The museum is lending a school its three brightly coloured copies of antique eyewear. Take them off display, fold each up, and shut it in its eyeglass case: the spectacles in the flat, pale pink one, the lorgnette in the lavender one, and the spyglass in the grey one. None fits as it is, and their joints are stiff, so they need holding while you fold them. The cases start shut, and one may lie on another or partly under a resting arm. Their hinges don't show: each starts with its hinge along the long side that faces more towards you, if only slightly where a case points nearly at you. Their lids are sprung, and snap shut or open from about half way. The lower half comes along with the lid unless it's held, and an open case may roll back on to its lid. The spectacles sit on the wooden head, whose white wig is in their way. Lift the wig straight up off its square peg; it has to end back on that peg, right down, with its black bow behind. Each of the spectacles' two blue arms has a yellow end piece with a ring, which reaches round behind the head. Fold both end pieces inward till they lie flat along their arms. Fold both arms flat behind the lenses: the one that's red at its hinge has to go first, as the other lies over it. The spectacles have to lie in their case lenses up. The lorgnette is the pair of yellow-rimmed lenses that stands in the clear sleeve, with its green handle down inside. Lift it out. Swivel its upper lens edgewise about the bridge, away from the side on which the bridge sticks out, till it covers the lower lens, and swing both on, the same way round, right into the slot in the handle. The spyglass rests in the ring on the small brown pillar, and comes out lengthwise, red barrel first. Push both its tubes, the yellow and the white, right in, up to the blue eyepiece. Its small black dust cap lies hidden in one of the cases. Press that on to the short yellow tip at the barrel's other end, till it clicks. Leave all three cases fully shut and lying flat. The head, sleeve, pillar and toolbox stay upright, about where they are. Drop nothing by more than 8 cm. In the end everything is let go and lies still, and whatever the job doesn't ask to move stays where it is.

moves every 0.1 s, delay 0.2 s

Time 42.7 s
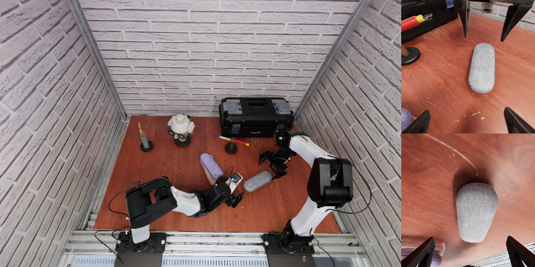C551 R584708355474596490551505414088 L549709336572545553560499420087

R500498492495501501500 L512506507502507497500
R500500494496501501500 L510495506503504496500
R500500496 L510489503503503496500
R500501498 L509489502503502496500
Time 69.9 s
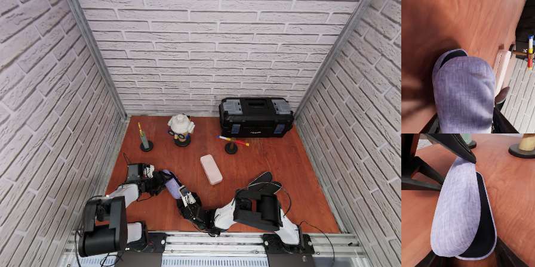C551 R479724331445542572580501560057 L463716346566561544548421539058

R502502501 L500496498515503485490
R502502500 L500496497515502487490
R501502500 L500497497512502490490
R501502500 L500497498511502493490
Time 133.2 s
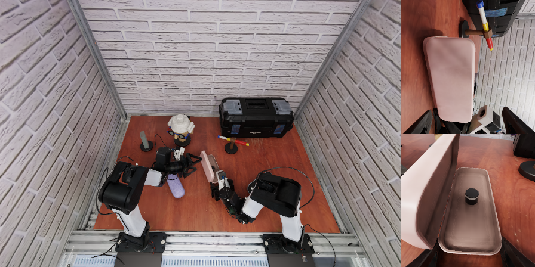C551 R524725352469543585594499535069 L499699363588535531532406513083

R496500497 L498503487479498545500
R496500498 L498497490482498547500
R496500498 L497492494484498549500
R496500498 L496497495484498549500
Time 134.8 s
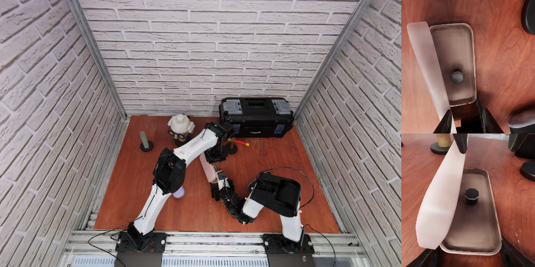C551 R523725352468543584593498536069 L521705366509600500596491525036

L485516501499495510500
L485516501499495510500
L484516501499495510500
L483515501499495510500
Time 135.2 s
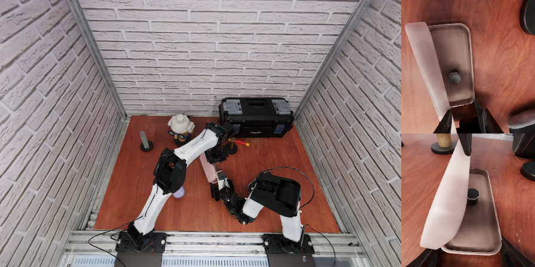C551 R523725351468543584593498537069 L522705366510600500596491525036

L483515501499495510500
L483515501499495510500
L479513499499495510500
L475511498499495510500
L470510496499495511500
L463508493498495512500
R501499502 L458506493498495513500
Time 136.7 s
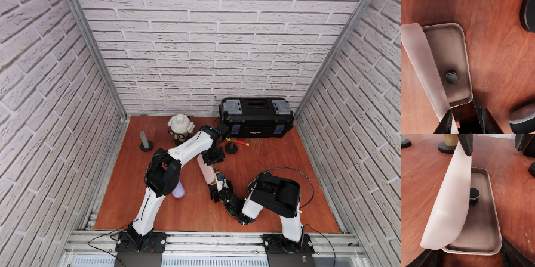C551 R521725350464544582592500540069 L519705364515599502596485525036

R505499503501503500490 L461491495497495517500
R505500503501503500490 L461487495497495517500
R505500503 L464485496497495516500
R502500501 L476489499499496511500
R497500498500497498490 L487490503502497507500
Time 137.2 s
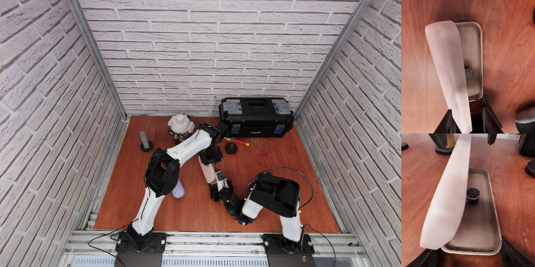C551 R522725351467543584593501537069 L514703363508600498596493526036

R495500497500496498490 L499495508503497505500
R495500497500496498490 L509498512504497504500
R495500497500496498490 L514500515505497503500
R496500497500496499490 L514501513504496503500
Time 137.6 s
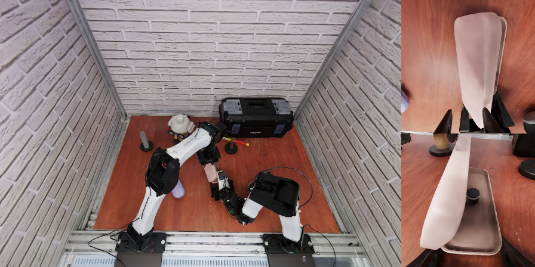C551 R523725352469542585594501534069 L511703362503600495596498527036

R496500498500497499490 L510498509504496504500
R497500498 L507495508504496503500
R497500498 L501493506504496503500
R498500499 L497492505504495503500
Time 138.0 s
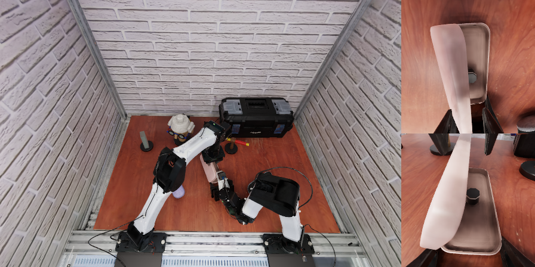C551 R523725351468543585594499535069 L517706365503600495597498526036

L497492505504495503500
L497493505505495503500
L498493506505496503500
L498493506505496503500
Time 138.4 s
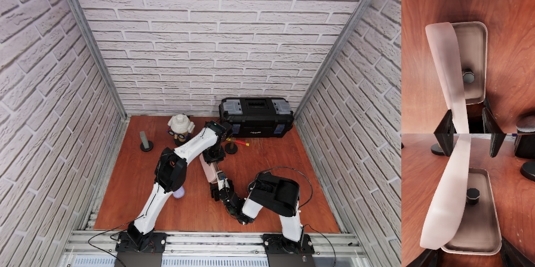C551 R523725351468542585593499536069 L517706365503600495596499526036

L498493505504497502500
L498495504503498502500
L498498502
L499498501
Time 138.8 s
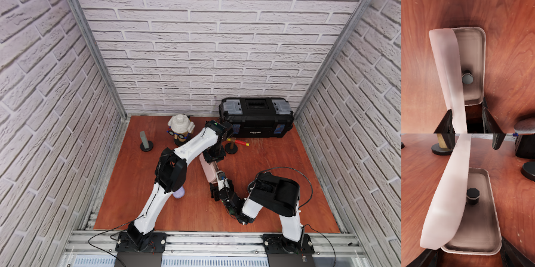C551 R523725351468543584593499536069 L517704366501600498596500529036

hold
hold
hold
R499500499499500500514 L501497500
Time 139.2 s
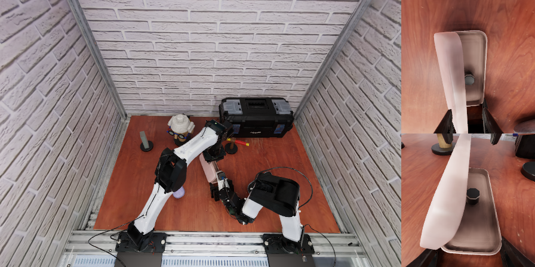C551 R523725351468543584593499536069 L516704367500600499595500530036

L501494500
R498500499499500500507 L500494499
R497500499 L500497498
R496500498 L499501498
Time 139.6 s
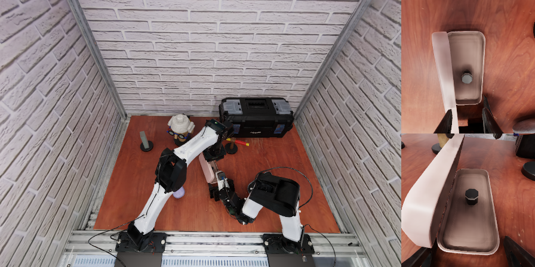C551 R523725351467543584593499537081 L517702367500600500595500530036

R497500499
R497500499500501500507
R498500499500501500507
R498500500500501500507
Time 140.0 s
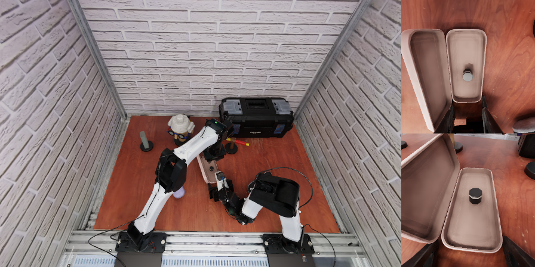C551 R522725351466543584593499538079 L517702367500600499595500530036

R498500500
R498500500500502501505
R498500500
hold
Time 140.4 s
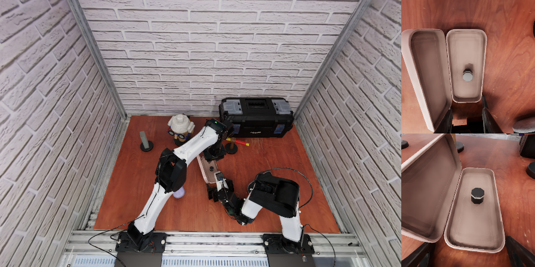C551 R521725350466543583592499539088 L517702367500600499595500530036

R499500501
hold
hold
R501500502
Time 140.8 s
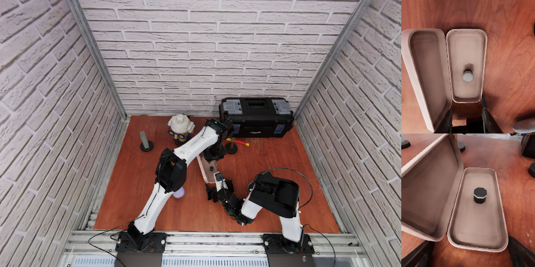C551 R520725350465543583592499539090 L516702367500600499595500530036

R502500503
R502500503
R502500502
hold
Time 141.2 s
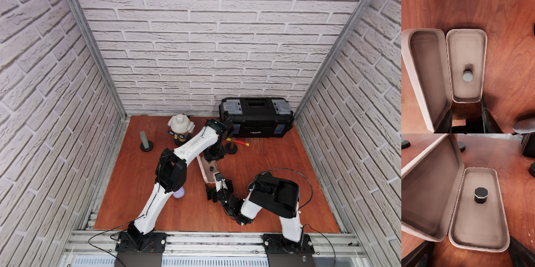C551 R520725350466543583592499538090 L517702367500600499595500530036

hold
hold
hold
hold
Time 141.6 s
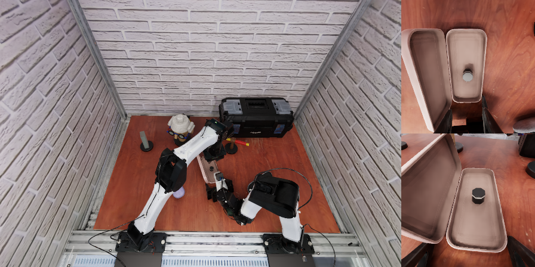C551 R520725350467543584593500537090 L517702367500600499595500530036

hold
L500514501500501500500
L501529501500502500500
L501542501500503500500
L503544503501504499500
L506535507503503497500
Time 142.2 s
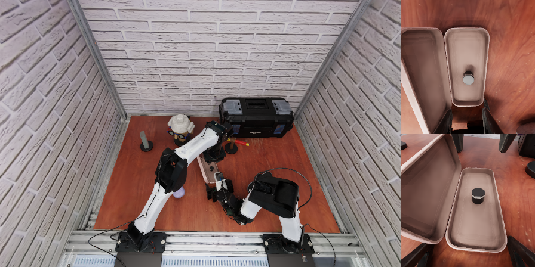C551 R520725350467543584593500536090 L516708366499600497596502529036

L507530508504503497500
L506525507503502497500
L503522505502501498500
L502517503
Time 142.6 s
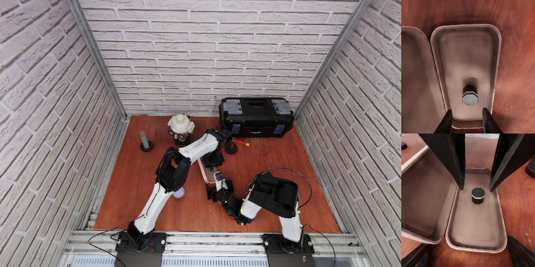C551 R520725350467543584593500536090 L517719366499600498597501525036

L501514501
L501510501
L500508500
L499506499
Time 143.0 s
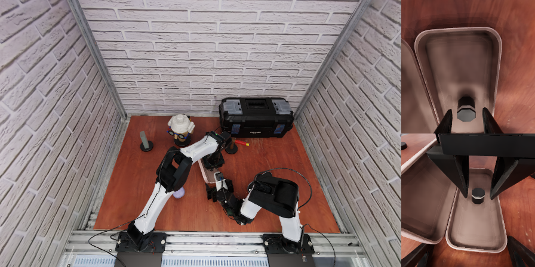C551 R520725350467543584593500536090 L517722367500600499597500525036

L499505499
L499505498
L498505498
L498505498
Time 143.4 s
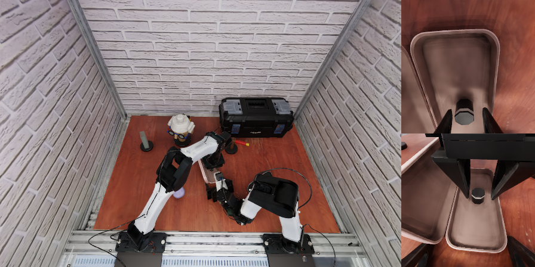C551 R520725350467543584593500536090 L518723367501600499597499525036

L499503499
hold
hold
hold
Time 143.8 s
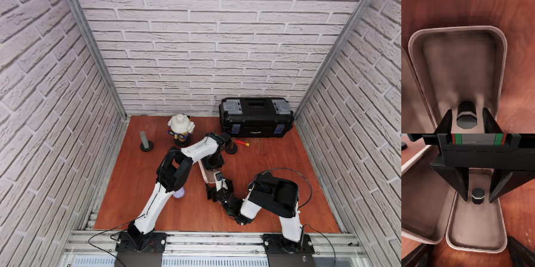C551 R520725350467543584593500536090 L517724367500600499597500525036

hold
L500500500500500500472
L500499500500500500472
L500500500500500500486
L500500500500500500489
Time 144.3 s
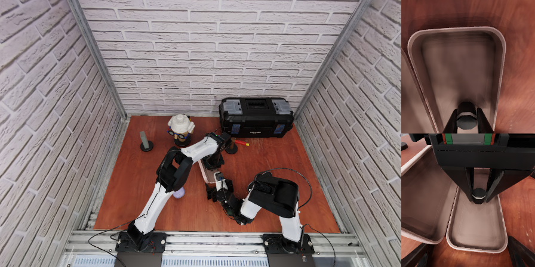C551 R520725350467543584593500537090 L517724367501600499597500525020

L500500500500500500489
L500500500500500500489
L499490500
L499480500
L499467499
L501455500
R502496491 L500446501502501499490
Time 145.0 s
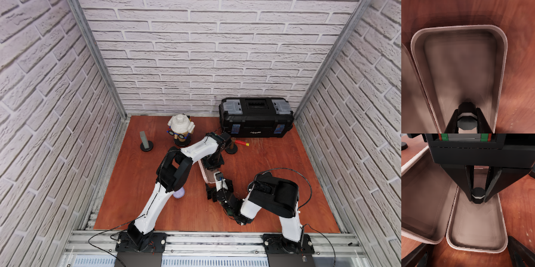C551 R520725350467543584593500537090 L517723367500600498597500525020

R505491482 L497442501502501498490
R508480475 L504447518511507491490
R511470475 L512452535520513484490
R516468483498496492500 L513460552531518478490
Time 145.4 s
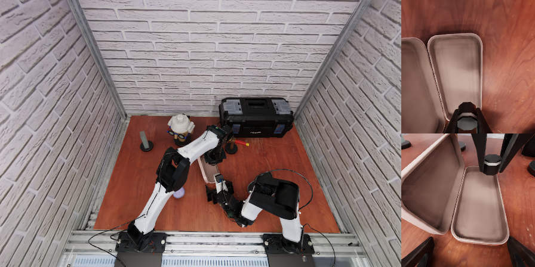C551 R520724347465543583592499539090 L519711369502600501597498524020

R522475488496489482500 L513463566539520474490
R531483504496480474500 L510466570544520475490
R536490517497473469500 L513464574548520475490
R544496530498470467500 L515462573551519478490
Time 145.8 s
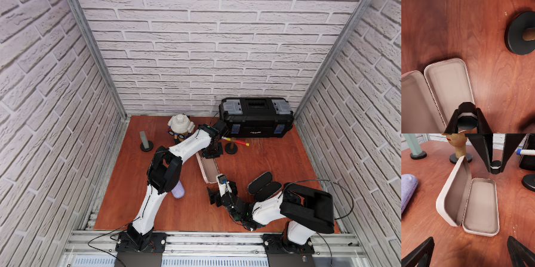C551 R522710342460543581589498545090 L518708379518597518598481507020

R544498532498466467500 L515457571554518480490
R541494534497465469500 L514453569556516483490
R537485537498464472500 L511450566557515485490
R536480538499465474460 L508452561553512488490
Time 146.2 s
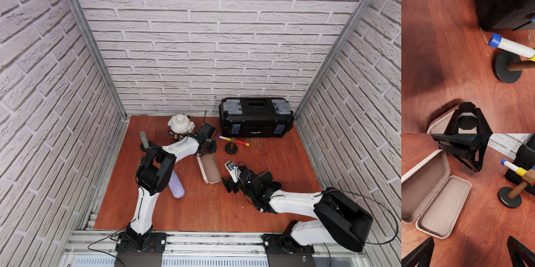C551 R542706359461557573574473561090 L516713396538579548593469479020

R538481537498466475460 L506459556549510491490
R537486535497469476476 L503478541535506495490
R536488533496473478500 L500494526522504497490
R527488526497480484500 L501490515514503498490
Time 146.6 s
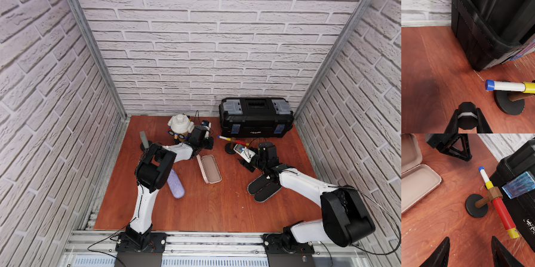C551 R555696376460563566553457573050 L516710409547556568588474460020

R520487522499487490500 L503481512512502497490
R509493507498491495500 L503477510510501496490
R502498498497494498500 L503478509509501496490
R499500493496496500500 L502481507508501496490
